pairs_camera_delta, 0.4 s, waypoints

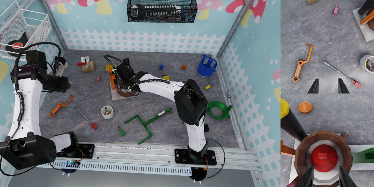R -70 -79 906, -15 -19 97, 98 -15 12, 37. L -353 -37 762, 9 9 99, 98 16 -10, 27. Camera 845, 1 -56 -83

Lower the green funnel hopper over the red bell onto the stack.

R: position x=+122 y=+26 z=-54 rotation rx=-1.0 ry=+16.3 rz=+24.5 grip=+1 | L: position x=+0 y=+0 z=+0 grip=+1
